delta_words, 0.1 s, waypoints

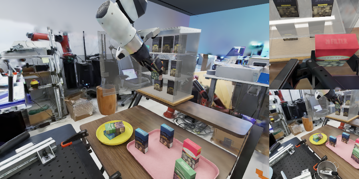R 104 113 623, 61 66 43, 56 1 -83, 58. Camera 427, 0 32 95, 100 0 0

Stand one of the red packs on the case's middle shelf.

R right 23 up 3 away 28 tipnear 1 cw 3 tipright 1 close 1
